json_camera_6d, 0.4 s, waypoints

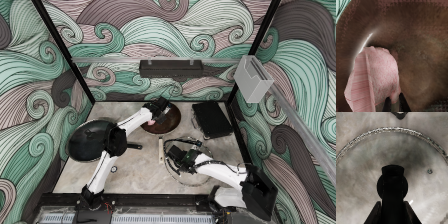R 122 261 806, 22 16 96, 82 50 -27, 31. L -63 39 1001, 2 16 99, 67 73 -14, 9. Camera 880, -1 -65 -76
{"right": {"position": [0.122, 0.261, 0.806], "rotation": [0.522, -0.853, 0.017, 0.823, 0.498, -0.271], "gripper": 0.031}, "left": {"position": [-0.063, 0.039, 1.001], "rotation": [0.743, -0.663, 0.094, 0.669, 0.730, -0.136], "gripper": 0.009}}

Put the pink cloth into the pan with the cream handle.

{"right": {"position": [0.153, 0.281, 0.817], "rotation": [0.437, -0.898, -0.046, 0.819, 0.419, -0.393], "gripper": 0.000}, "left": {"position": [-0.042, 0.052, 1.005], "rotation": [0.695, -0.717, 0.053, 0.716, 0.684, -0.142], "gripper": 0.000}}
